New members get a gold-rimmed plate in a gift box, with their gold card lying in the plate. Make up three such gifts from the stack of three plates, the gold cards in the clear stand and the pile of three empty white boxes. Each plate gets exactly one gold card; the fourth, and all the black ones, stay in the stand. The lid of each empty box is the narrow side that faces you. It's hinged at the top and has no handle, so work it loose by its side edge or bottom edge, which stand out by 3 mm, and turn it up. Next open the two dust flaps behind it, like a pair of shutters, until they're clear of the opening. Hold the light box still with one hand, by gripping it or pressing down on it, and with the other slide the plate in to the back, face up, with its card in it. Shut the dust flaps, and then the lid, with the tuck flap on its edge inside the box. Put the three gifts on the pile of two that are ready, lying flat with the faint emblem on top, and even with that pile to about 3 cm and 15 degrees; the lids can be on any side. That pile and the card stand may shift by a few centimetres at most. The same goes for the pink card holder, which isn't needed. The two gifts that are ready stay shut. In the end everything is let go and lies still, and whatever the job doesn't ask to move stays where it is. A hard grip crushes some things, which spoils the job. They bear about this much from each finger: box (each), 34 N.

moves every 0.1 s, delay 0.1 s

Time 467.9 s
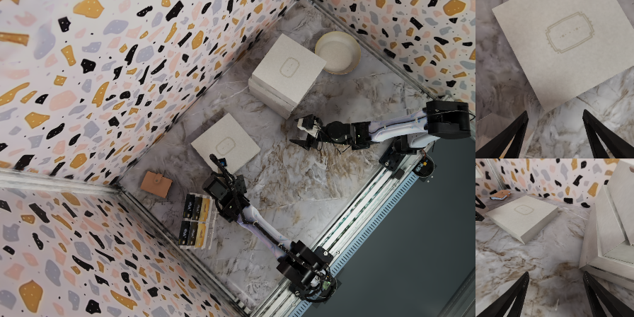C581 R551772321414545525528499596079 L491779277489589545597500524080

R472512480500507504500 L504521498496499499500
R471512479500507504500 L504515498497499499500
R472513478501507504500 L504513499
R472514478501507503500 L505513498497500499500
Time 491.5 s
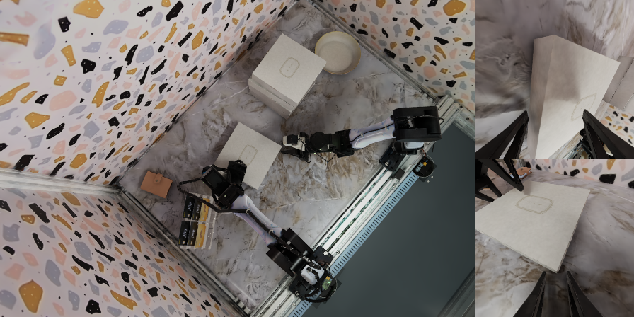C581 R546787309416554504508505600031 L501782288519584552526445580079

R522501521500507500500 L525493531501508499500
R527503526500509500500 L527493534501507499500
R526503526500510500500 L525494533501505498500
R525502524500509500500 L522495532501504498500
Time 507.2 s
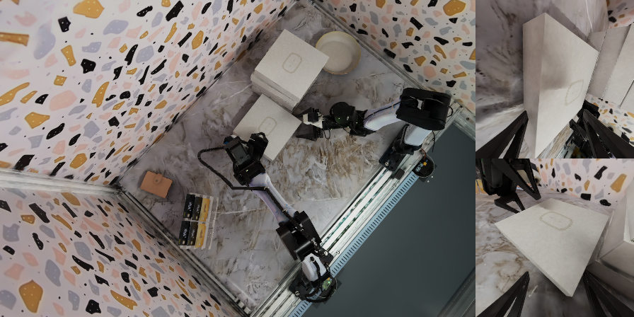C581 R560784330410543499498499600078 L522778313531571564530429564080

R494481487510496494500 L504501499505501496500
R493477488512496494500 L504499499506502496500
R492475488513495494500 L505497500507502495500
R494478490513496493500 L505495501508502495500
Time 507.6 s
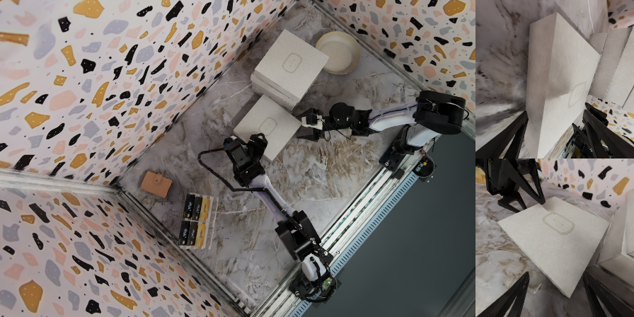C581 R558776327412548500494490599079 L523780313531569565528428563080

R500487495513499490500 L504494501508502495500
R504493498513501488500 L503493501508501496500
R504494499513502487500 L503492502508501496500
R503492500512502489500 L503491503509501496500
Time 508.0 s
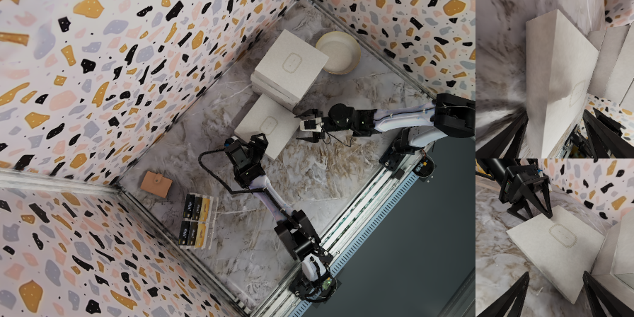C581 R557771325416554504491479597079 L523781313533566568526425560080

R503491501512502490500 L504490504509502496500
R504493502511502491500 L506489505509503496500
R504493501510501492500 L507488506509503497500
R504495503507501494500 L509488508509503497500
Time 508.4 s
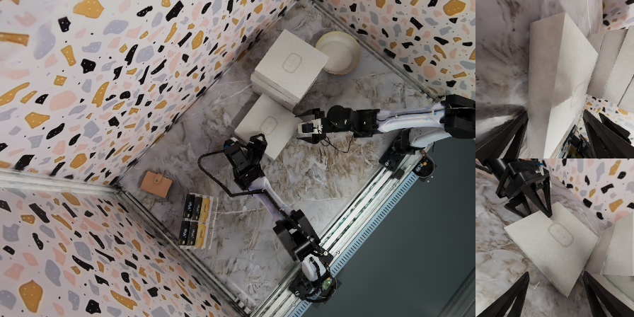C581 R558768326421560510489470595079 L523781313533564570523423559080

R504496503505501496500 L510488509508504498500
R502496502503501498500 L510487508508504498500
R500495502 L510487508508505499500
R498492504503503501500 L510487508508505499500
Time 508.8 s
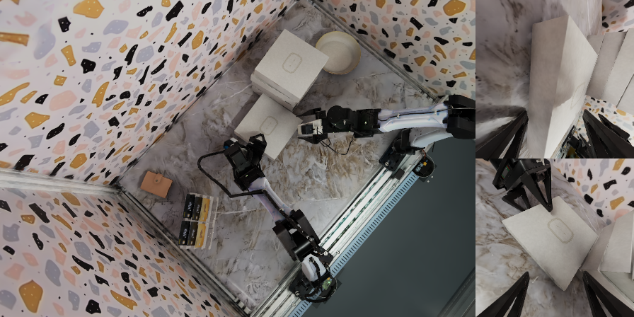C581 R559769326424564511487468594079 L523782313533563570522423559080

R497490506504504502500 L510487508508505499500
R497490509504505503500 L510487508508505499500
R497491510503505504500 L510487508507505499500
R499491511502504505500 L510487508506505499500
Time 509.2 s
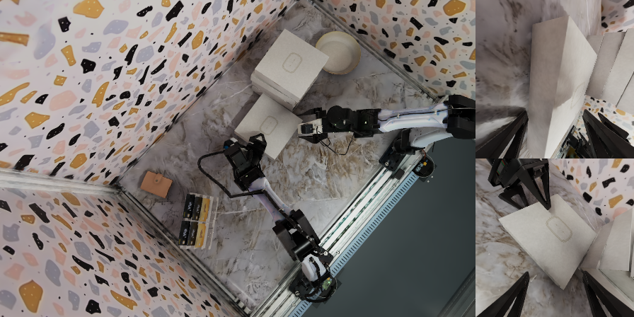C581 R559769327424564514489467594079 L523782314533562571522422558080

R501490512501504506500 L509488507505504500500
R504489514501503505500 L508488507505504500500
R506490514501503504500 L505490506504503500500
R513492503501501503500 L502491504503502500500
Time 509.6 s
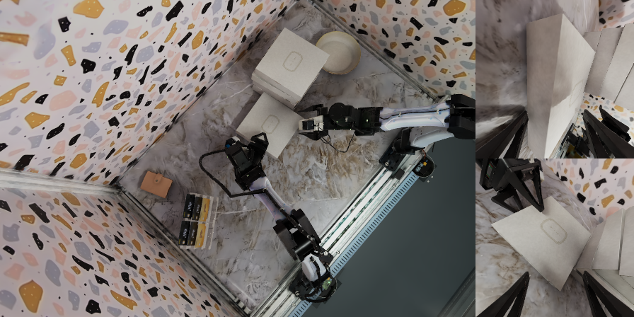C581 R560767331423561517494465594079 L526781315537560571523420555080

R518497492 L498493502
R521500486 L495494502
R514500490 L495495502
R512502490 L495495501
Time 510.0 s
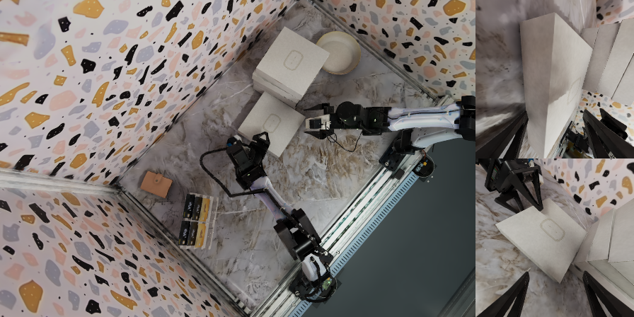C581 R565765330421559517493465593079 L526780315538559572523419554080

R511504491 L495495501
R513505491 L495496501
R512505492 L496496501
R512504493 L496498500
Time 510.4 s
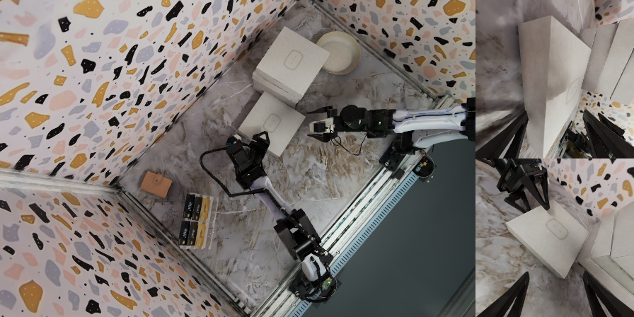C581 R568764327421559516493464593079 L526779316538558572523419553080

R512505493499502498500 L497500499
R512505493499502498500 L497501499
R510506495499503498500 L497501499
R508507496499503498500 L497501499
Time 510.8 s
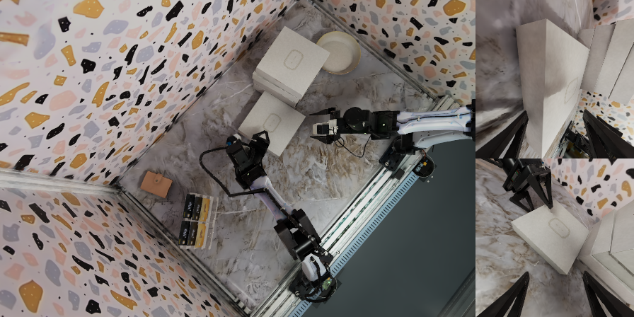C581 R570764325421559516493464593079 L526779316538558572523419553080

R506507498499503498500 L497501499
R505506499 L497501499
R505506499 L498501499
R504506499 L498501499
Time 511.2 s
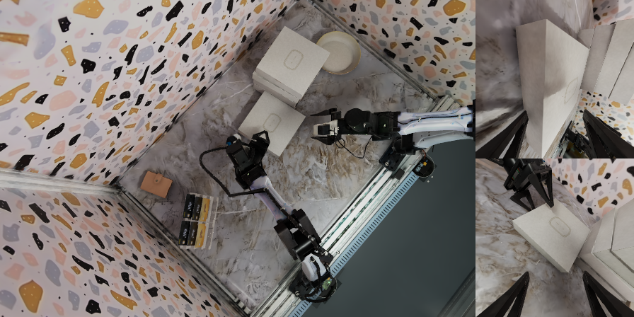C581 R571764325421559517493465593079 L526779316538558572523419553080

R503504499 L498501499
R502502500 L498501499
L498501499
L498501499
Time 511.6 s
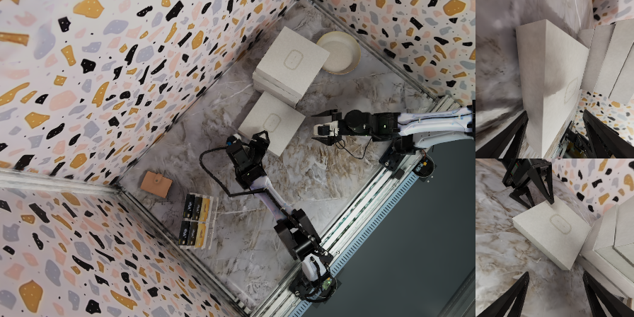C581 R572765325422560518495465594079 L526779316538558572523419553080

L498501499
L498501499
L498501499
L498501499
R501505504494498504500 L492496488499499502500
R502510509488496509500 L486491478
R502513514483495513500 L492492475501501510500
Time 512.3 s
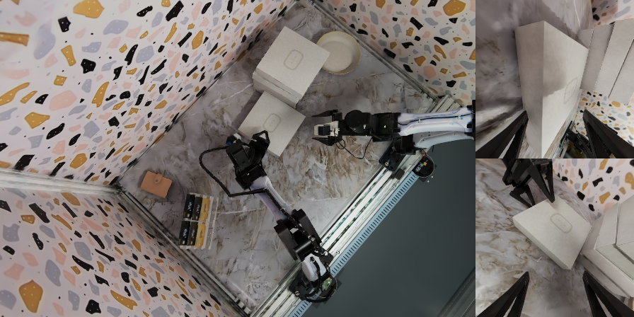C581 R574769326422561515495469595079 L525776316537557573526418551080

R497508514480494517500 L501500472501502515500
R491509509479491520500 L512515472499502519500
R490513507479490521500 L514525475497501522500
R485518505483490520500 L514526481497501523500
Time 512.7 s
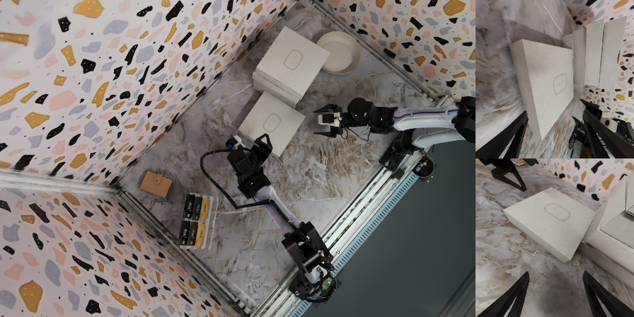C581 R576779333417555504497489599079 L525770310528557577543420543080

R479517505487491519500 L514523484498501524500
R477503503493492518500 L507521487498500519500
R471490506497494516500 L505521485498499520500
R465481510500495514500 L505521484499499522500
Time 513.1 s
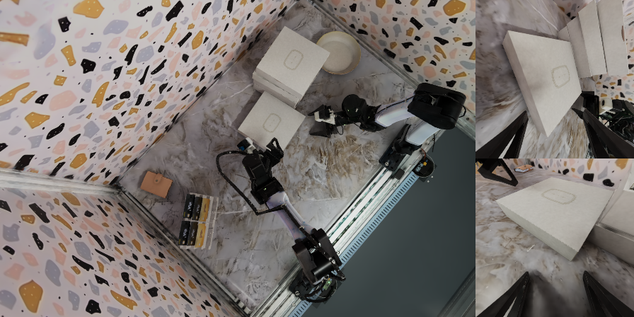C581 R574789334412548493493502600079 L530770309519558580561429537080

R470484510501496511500 L510523481499500525500
R481489507501497507500 L512521483500500526500
R493495502500498504500 L509520484501500528500
R495496501500498503500 L507520484501499528500
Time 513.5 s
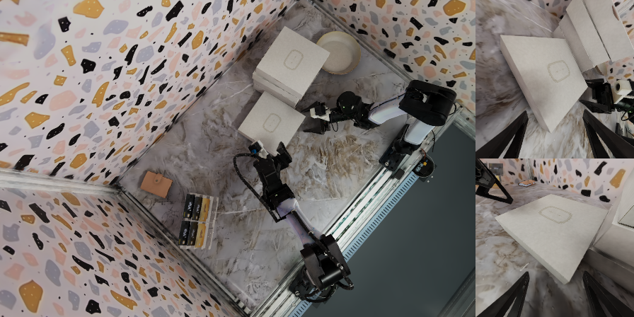C581 R567785336410542492492500600079 L536771305508556582578444530080

R495497502500498503500 L506521484501499529500
R495497502500498503500 L505520484502499529500
R495497502 L505522484502499529500
R497497502 L504523484502498529500
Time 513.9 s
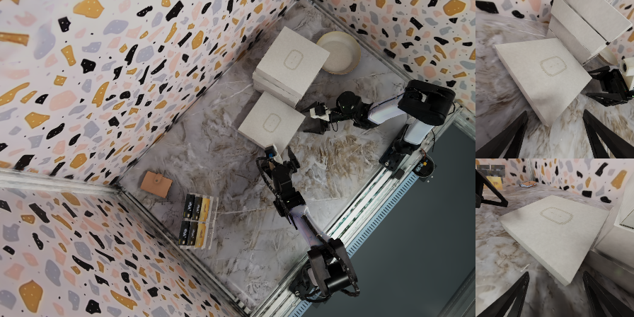C581 R566785336409541491490501600079 L542774303498552585591466523080

R498497502 L503527486502498528500
L501528487502497525500
L498531488502497521500
L494532488498495514500
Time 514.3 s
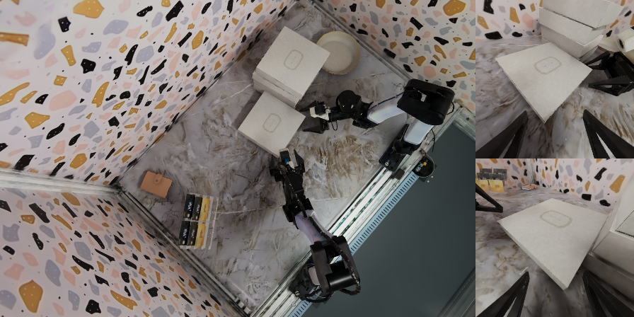C581 R566784336408539490490500599079 L545776302489543590598488518080

L491532490496495510500
L490528493496495506500
L490531493495496504500
L491534493494496503500
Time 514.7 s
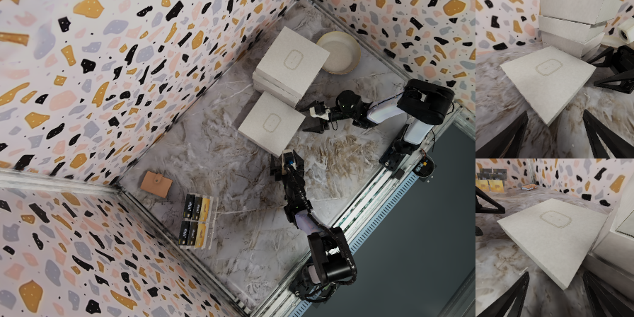C581 R566784336408539490490500599079 L544778302485539591598495518080

L491532494494496503500
L490530495494496503500
L489528495494495502500
L491527493494495501500
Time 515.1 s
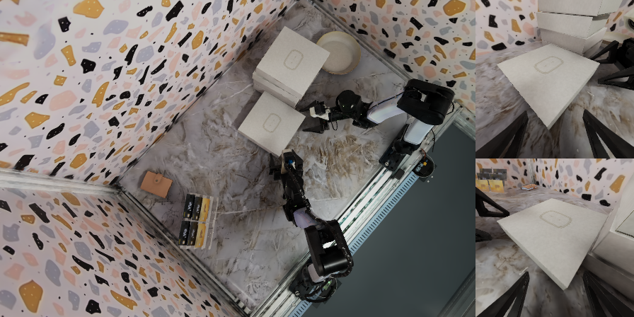C581 R566784336408539490490500599079 L544780304485538591598498517080

L492526491493495500500
L493527489493495500500
L493527489493495499500
L493527489492495499500
